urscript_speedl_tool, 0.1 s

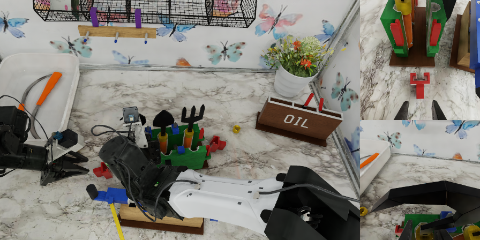R -78 558 364, -20 40 90, 98 0 21, 29. L -208 629 314, 80 57 17, 21 0 -98, 29. Camera 698, 5 80 60, 100 -6 0

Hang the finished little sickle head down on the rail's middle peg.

speedl(in_tool([0.000, 0.000, 0.000, 0.00, 0.00, 0.00]), a=5) # right
rq_move(255) # right
speedl(in_tool([0.000, 0.000, 0.000, 0.00, 0.00, 0.00]), a=5) # left
rq_move(176) # left
